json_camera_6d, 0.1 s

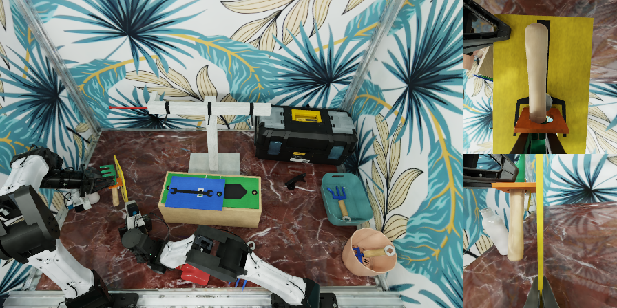R -358 200 873, -52 -60 61, 84 -23 49, 4. L -406 92 835, 75 12 65, -55 -43 72, 17. Camera 896, 2 -62 -78
{"right": {"position": [-0.358, 0.200, 0.873], "rotation": [0.156, -0.763, -0.628, 0.841, -0.231, 0.489], "gripper": 0.004}, "left": {"position": [-0.406, 0.092, 0.835], "rotation": [-0.366, 0.893, 0.263, -0.545, -0.435, 0.717], "gripper": 0.017}}

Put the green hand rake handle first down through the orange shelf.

{"right": {"position": [-0.358, 0.192, 0.866], "rotation": [0.192, -0.752, -0.630, 0.836, -0.211, 0.507], "gripper": 0.000}, "left": {"position": [-0.408, 0.095, 0.840], "rotation": [-0.383, 0.885, 0.266, -0.551, -0.450, 0.703], "gripper": 0.000}}
